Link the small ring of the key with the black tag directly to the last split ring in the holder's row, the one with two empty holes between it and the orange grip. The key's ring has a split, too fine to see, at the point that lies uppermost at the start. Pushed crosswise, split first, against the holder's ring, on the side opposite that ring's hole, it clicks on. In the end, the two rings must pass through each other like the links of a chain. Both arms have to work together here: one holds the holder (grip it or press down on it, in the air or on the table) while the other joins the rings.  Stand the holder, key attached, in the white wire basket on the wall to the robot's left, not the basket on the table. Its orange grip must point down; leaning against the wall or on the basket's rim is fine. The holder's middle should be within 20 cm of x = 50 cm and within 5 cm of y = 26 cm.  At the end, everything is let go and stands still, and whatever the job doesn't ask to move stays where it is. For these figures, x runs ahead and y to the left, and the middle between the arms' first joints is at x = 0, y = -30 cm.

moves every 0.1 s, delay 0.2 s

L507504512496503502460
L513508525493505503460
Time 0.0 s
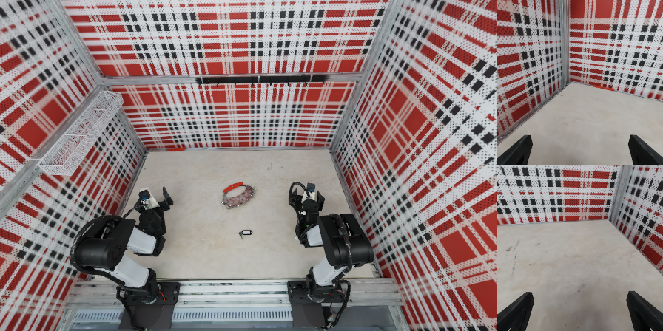C550 R565695377523523595597496477093 L393683372463500593593495537092

L519511535490507505473
L524518538486509506493
L527522537484511507500
L521520527486509507500
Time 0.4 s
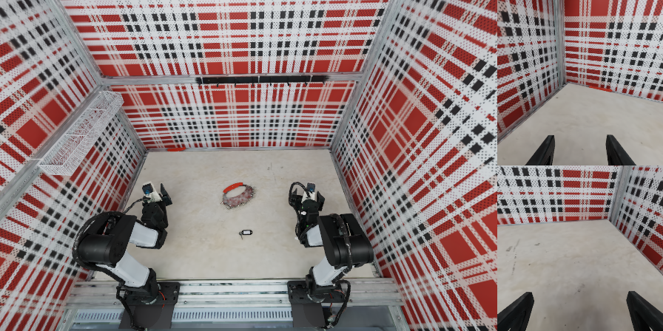C550 R565695377523523595597496477093 L397683381465503594594498535046

L522522526485510507500
L525522527484511507500
L530521534484512508500
L525518525487510507500
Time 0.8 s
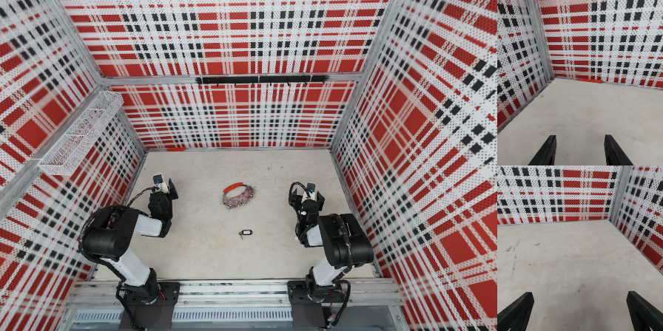C550 R565695377523523595597496477093 L402686391473513595596506527046

L526522522486510507500
L528523522484511507500
L532521528484513508500
L535521529483514508500
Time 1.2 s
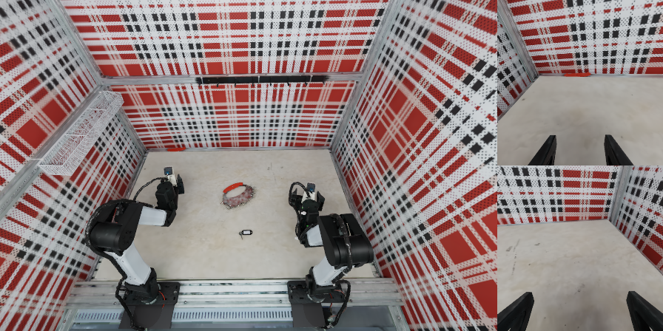C550 R565695377523523595597496477093 L410690400480523595598514517046

L536524526482515509500
L535525522482514508500
L537526519481515508500
L539525518481516509500
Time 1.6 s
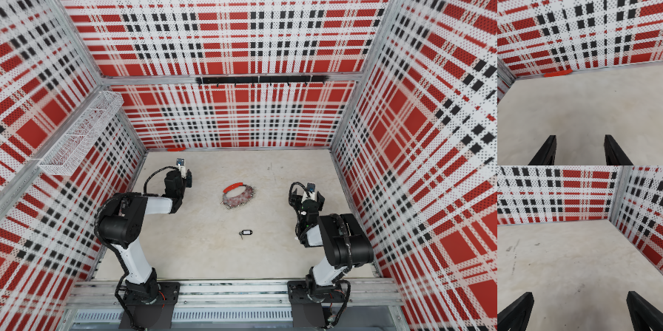C550 R565695377523523595597496477093 L420693411491534594598521502046

L534523513483514508500
L537524510482515508500
L539525508480516508500
L533521506483514507500
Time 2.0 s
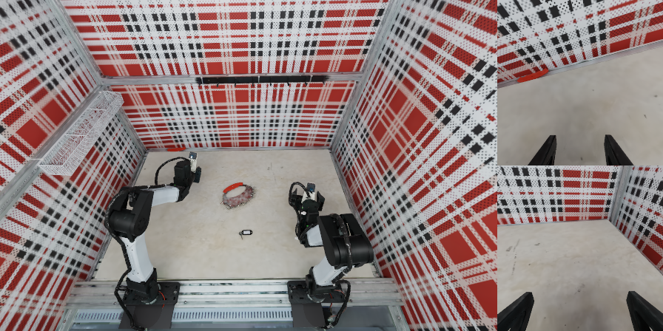C550 R565695377523523595597496477093 L429696417499545590596525489046

L536521502482516507500
L538523498480518508500
L531520497483515507500
L535520492482516507500
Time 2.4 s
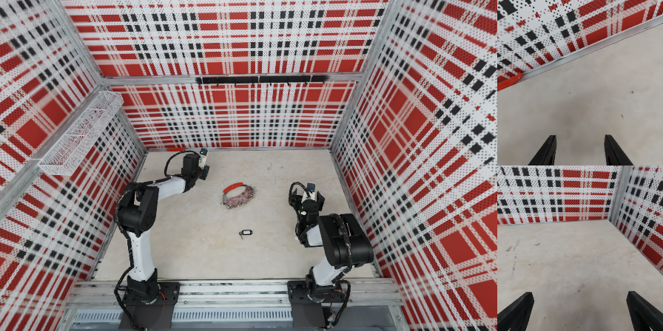C550 R565695377523523595597496477093 L441699423509558581591528470046

L537521488480517508500
L543519486478520508500
L545518480477522508500
L543519470475523508500
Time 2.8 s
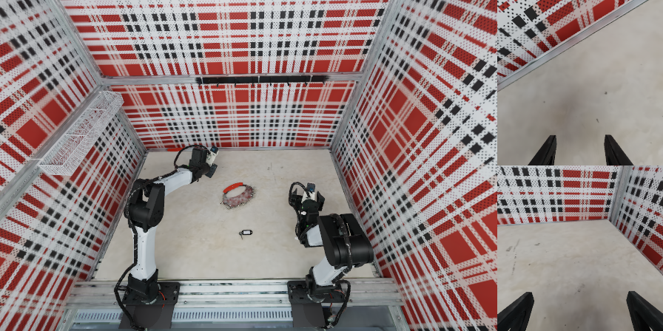C550 R565695377523523595597496477093 L453700424517569570584527453046

L540519464474522508500
L536519457473522508500
L533518452473522507500
L521517458478517506500
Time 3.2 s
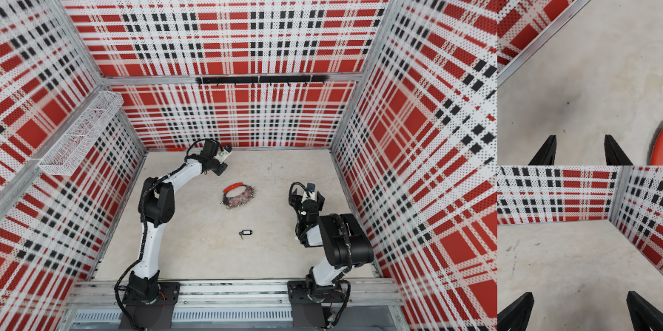C550 R565695377523523595597496477093 L465700421524580555573523435046

L516517458479515505500
L512516460481513505500
L513514463482512504500
L513512465484512503500
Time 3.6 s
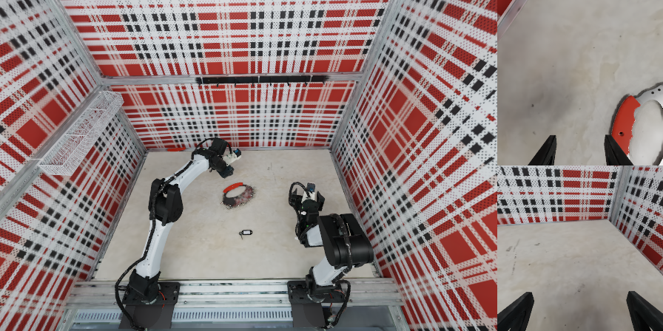C550 R565695377523523595597496477093 L474702412528589535560513421046

L509511471487509503500
L506515476489507502500
L505517480490506502500
L506517483492505502500
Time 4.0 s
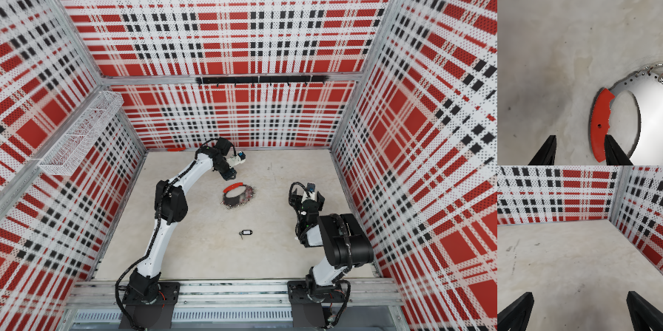C550 R565695377523523595597496477093 L477702407529592525553507416046

L507517485492505501500
L508516484493505501500
L508515486493505501500
L506514486494504501500
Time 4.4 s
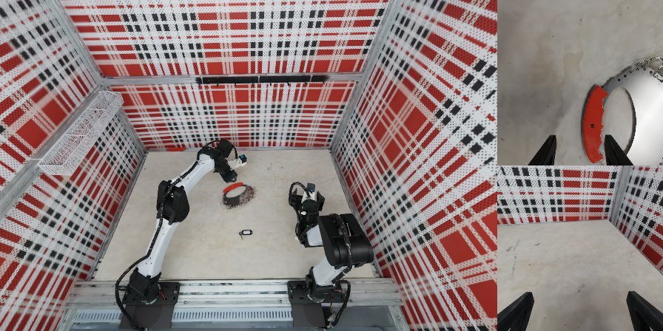C550 R565695377523523595597496477093 L479705405528593522551504414046

L505512487494504501500
L503510488494503501500
L502510488494503501500
L502510489495503501500
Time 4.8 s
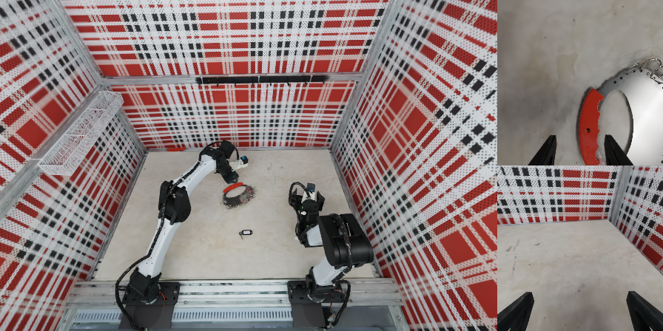C550 R565695377523523595597496477093 L480706404528594521550504414046

L502509489495503500500
L502508490495502500500
L501508491496502501500
L500507494497501501500
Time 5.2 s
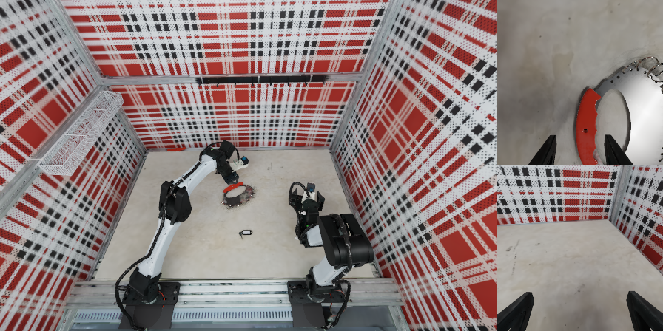C550 R565695377523523595597496477093 L480707403529594518549502413046

L499503497
hold
hold
hold
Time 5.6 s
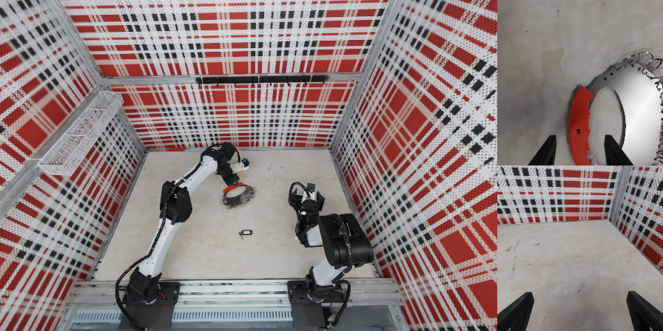C550 R565695377523523595597496477093 L480709401529595515548499412046

hold
L499499501
L499498502
L500497502
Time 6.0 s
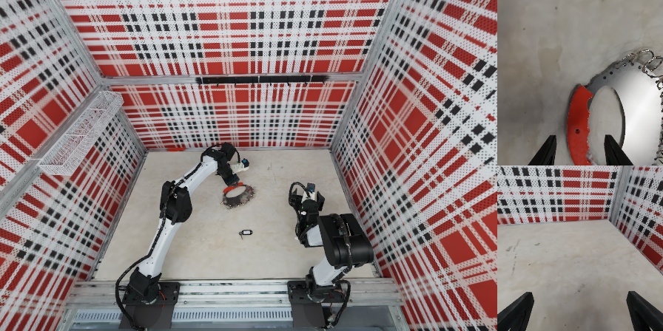C550 R565695377523523595597496477093 L480710401528595514548499412046

L500496503
L500496503
L499504502
L498511502
L498512502
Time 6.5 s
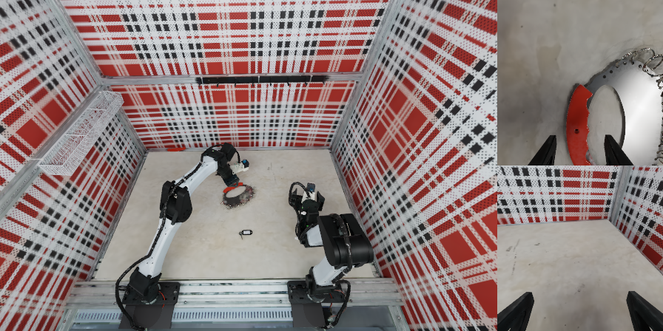C550 R565695377523523595597496477093 L480710401528595514548499412046

L500506504503501499500
L502499507505501498500
L501500506504501498500
L501498505503500498500
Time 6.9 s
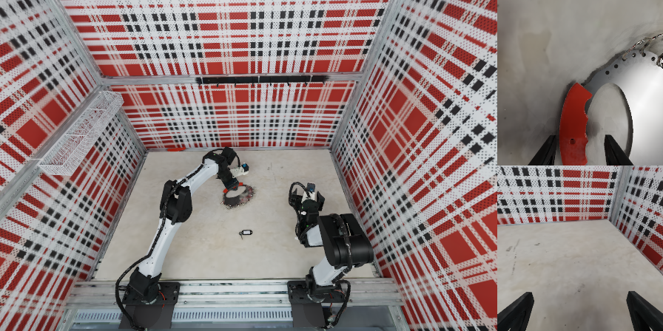C550 R565695377523523595597496477093 L480717400527596512547498412046

L501496506504500498500
L501498505503500498500
L500499504503500498500
L499501503
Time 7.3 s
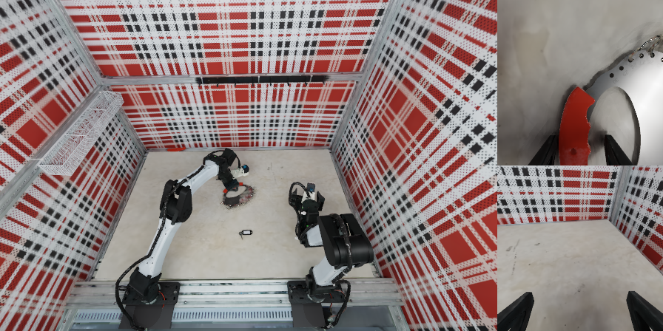C550 R565695377523523595597496477093 L480719400527595513547499412046

L499502502
L499502502501500499495
L498502501500500500495
L498502500
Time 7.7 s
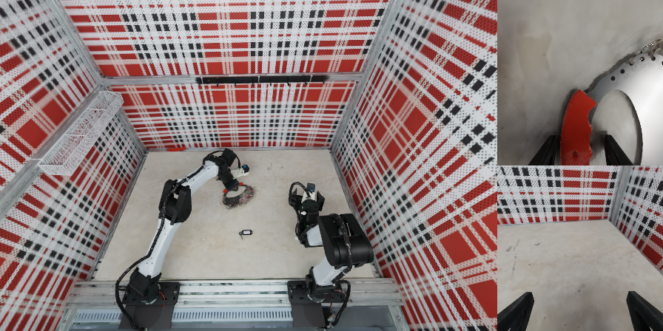C550 R565695377523523595597496477093 L480719401529595515547500412044

L498502500
L498502500
L498501500
L498501499499500500467
L498501499500500500467
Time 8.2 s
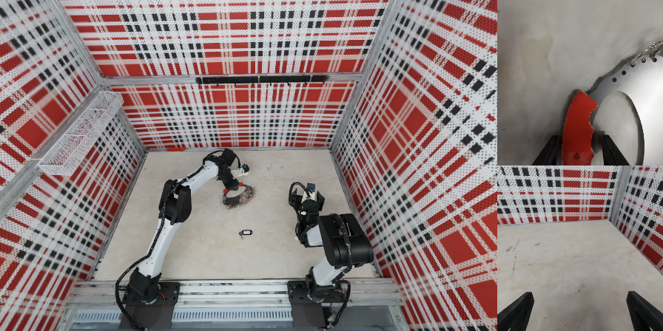C550 R565695377523523595597496477093 L480719401529595515547500412042

L499502499500500500481
L499502499500499500481
L499502499500499500481
L499501499
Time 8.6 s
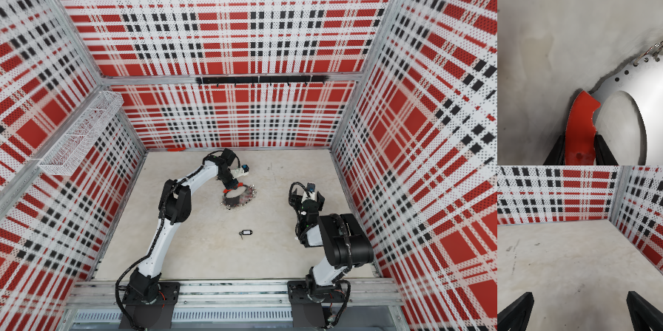C550 R565695377523523595597496477093 L480719401529595515547500412028

hold
L499502499
L499502499
L499502499
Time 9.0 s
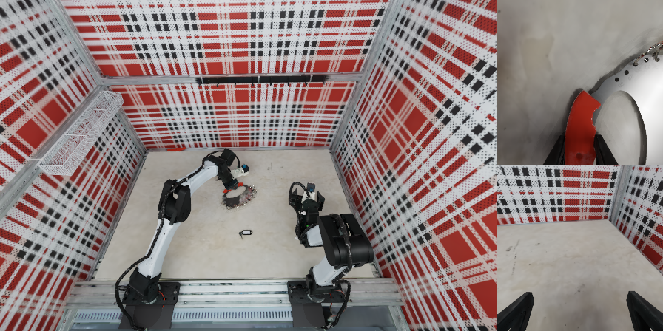C550 R565695377523523595597496477093 L480719401529594516547500412028

L499502499
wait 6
L499495499
L499490499
L505482495
L511474492
L523474485
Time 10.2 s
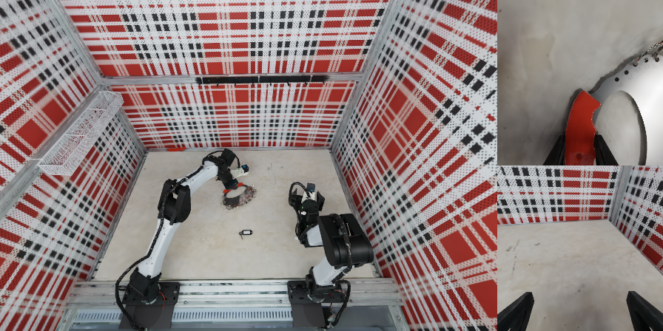C550 R565695377523523595597496477093 L480719401529594515547500412028

L534475481
L534476486504502498490
L538476483504502498490
L537475483505501497490
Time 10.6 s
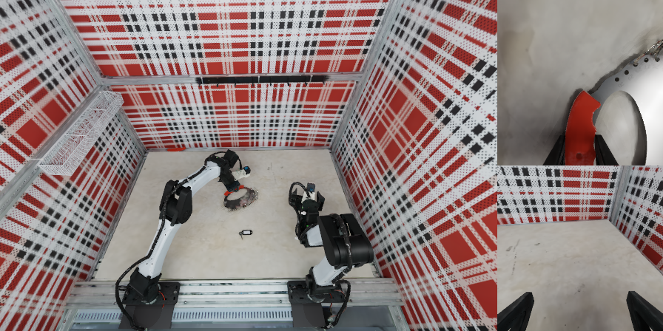C550 R565695377523523595597496477093 L485718395526596511548497412028

L528475490505500497490
L527480492506500497490
L526484492506500497490
L521489496506500497490
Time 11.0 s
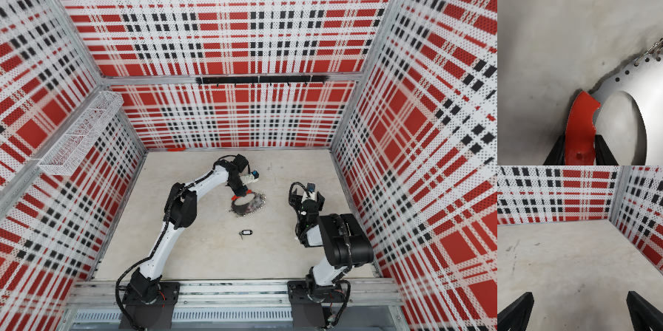C550 R565695377523523595597496477093 L492718389526596510547496412028

L517494498505500497490
L513497500504501497490
L512499501504501497490
L512499500503502498490
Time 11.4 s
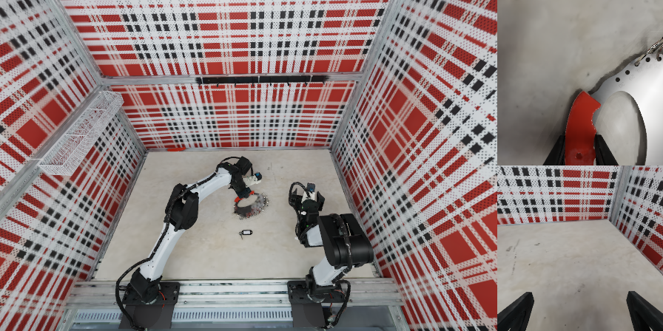C550 R565695377523523595597496477093 L495719388526596513549498413028

L512499500503502498490
L512499500503502498516
L512499500503502498516
L511499500503502498513
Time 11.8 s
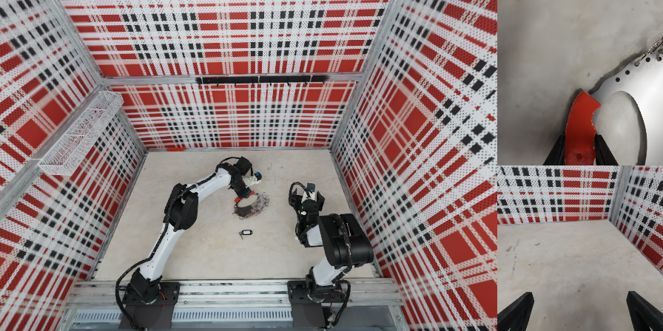C550 R565695377523523595597496477093 L495719388527595513549499413029

L508499501502502499500
L508499501502502499500
L507499501
L507499501
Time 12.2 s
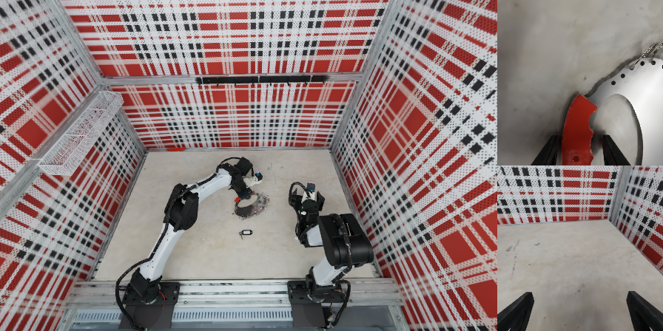C550 R565695377523523595597496477093 L496719387527595514549499413043

L505499502
L499486500
L493472498
L487460493499498498540
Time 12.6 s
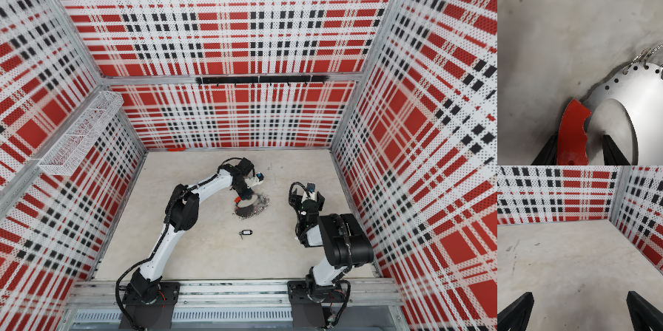C550 R565695377523523595597496477093 L497719387528595515548499412043

L482448488497496496540
L479437486497495493525
R494504510497499504460 L479436483494490488506
R487508520495498508460 L477442482491485485500
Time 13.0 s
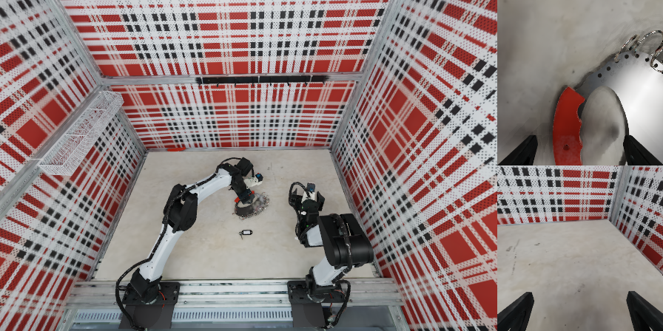C550 R565695377523523595597496477093 L495713383528595511548496413084

R479511531492497513473 L478455480489484484500
R472515535490497516493 L483464481488484484500
R474517529489497516500 L490469486491486484500
R472521526486498517500 L493468488492486483500
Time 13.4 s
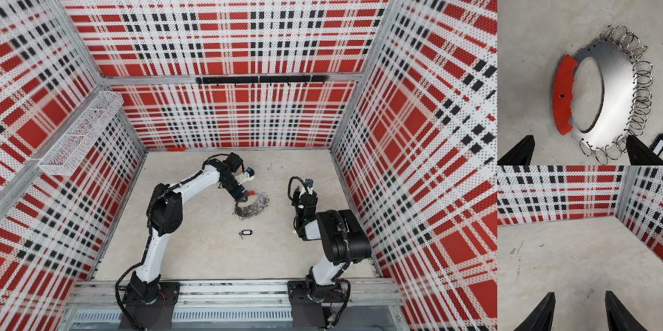C550 R561696386519529594598503479047 L487704377536593506559482421087

R471523525484499518500 L492465488492485482500
R473520521486499516500 L493464490494487484500
R470520519485500517500 L492462490494486483500
R469522517483501518500 L492463488493485482500
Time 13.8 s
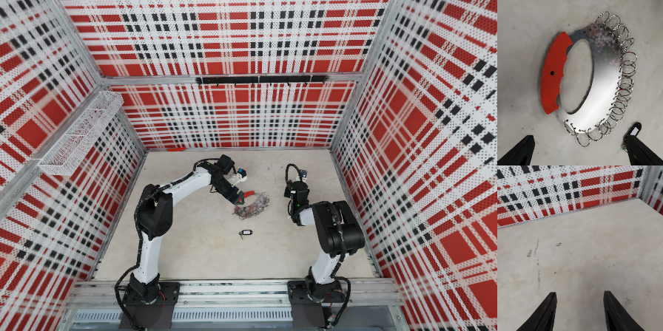C550 R552700396511541591597516481047 L484701372545589501567467433087

R473517514485501515500 L493468489494488484500
R470516513483502515500 L492466490493486483500
R467518511481504516500 L491465488492485481500
R473516507484503513500 L493468490494488485500
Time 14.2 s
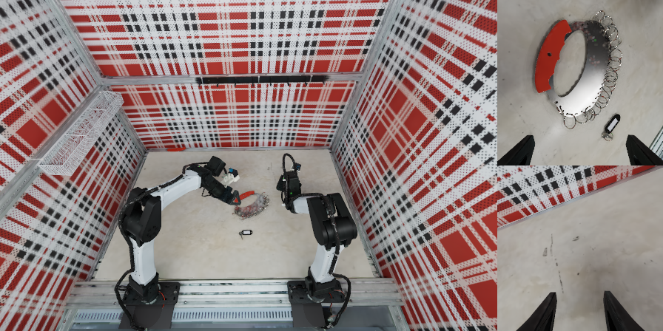C550 R545703402505552585594527478047 L481698368553585500570456445087

R471516503482504513500 L492466490493487483500
R470517499479506514500 L493465489493486482500
R463514501477507516500 L487466482489484480500
R459512497476508516500 L486463483489482479500
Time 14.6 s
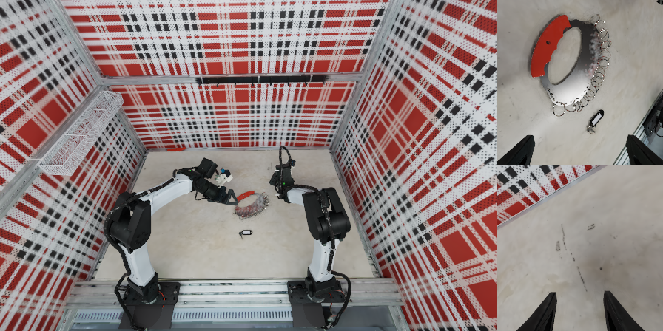C550 R535706407499565576588536470047 L477694362563577500571441462087

R461513488473510515500 L488462484489482478500
R464514483471511513500 L489463483489482478500
R466513476470513511500 L489464483489483478500
R468511471470514510500 L488464483489483478500
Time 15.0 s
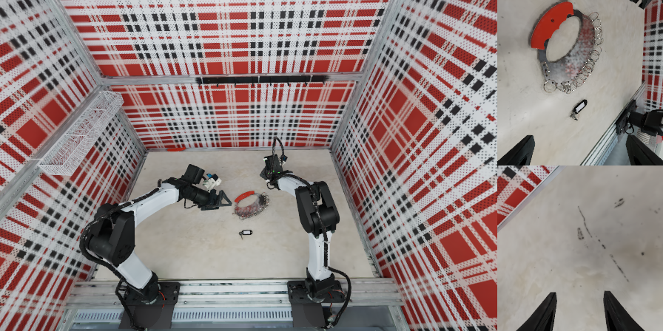C550 R521705410492577563579543457047 L471690355574567503567427485087

R471509464469515508500 L488463484489482478500
R473507460469516506500 L487464484489482478500
R476505456468517504500 L487464484489483478500
R479504452468517502500 L487466484488483478500
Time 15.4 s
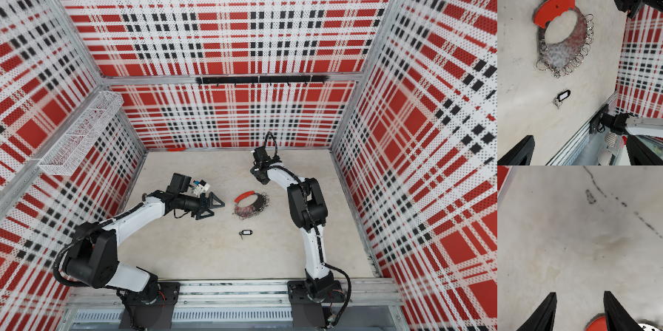C550 R509704406489589545568540438047 L466685348583555511555417508087

R484505449469517500500 L487467485489484479500
R490506448470516497500 L488469486490485481500
R496507454474514496500 L491471490493489484500
R501513462478511494500 L492474491493490485500
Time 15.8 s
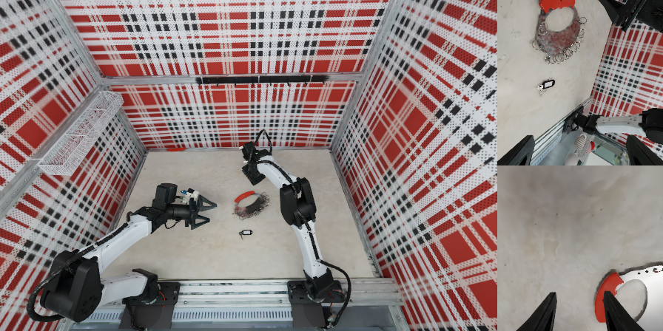C550 R500702398490596526556527422047 L461679342588543520537411529087

R505516468481508493500 L492477491494491486500
R506518474484505493500 L491480491495491488500
R505516478486503494500 L492480492496493489500
R504511480488502495500 L495482495498495491500
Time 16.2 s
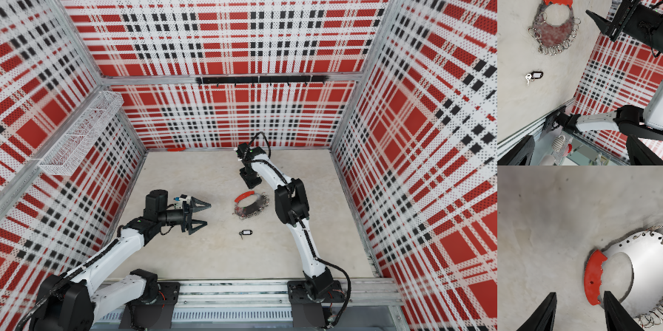C550 R498705392494599513549514414047 L459676339590536527523411540087

R503506483491501496500 L495484496499496492500
R503503484493501496500 L495485495499496493500
R503503485494501497500 L494484494499495493500
R503503486494500497500 L493484494500495492500
